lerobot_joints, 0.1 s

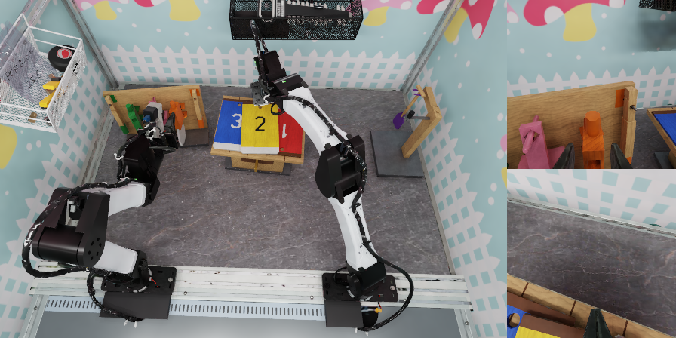R joints 29 136 133 -44 9 10, 560 -27 174, 66 18 -73, 26 -96 0, 0. L joints -8 84 28 56 -1 1, 418 249 217, 99 -12 -1, -12 -99 -1, 29. Camera -139 -19 922, 48 2 -87, 4 -100 0
{"right_j1.pos": 28.7, "right_j2.pos": 136.2, "right_j3.pos": 133.4, "right_j4.pos": -43.8, "right_j5.pos": 9.1, "right_j6.pos": 9.9, "right_grip.pos": 0, "left_j1.pos": -7.9, "left_j2.pos": 84.2, "left_j3.pos": 27.8, "left_j4.pos": 56.5, "left_j5.pos": -0.5, "left_j6.pos": 0.5, "left_grip.pos": 30}

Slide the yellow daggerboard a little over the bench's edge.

{"right_j1.pos": 28.6, "right_j2.pos": 136.5, "right_j3.pos": 132.6, "right_j4.pos": -44.0, "right_j5.pos": 8.8, "right_j6.pos": 10.0, "right_grip.pos": 0, "left_j1.pos": -7.9, "left_j2.pos": 84.2, "left_j3.pos": 27.8, "left_j4.pos": 56.5, "left_j5.pos": -0.5, "left_j6.pos": 0.5, "left_grip.pos": 31}
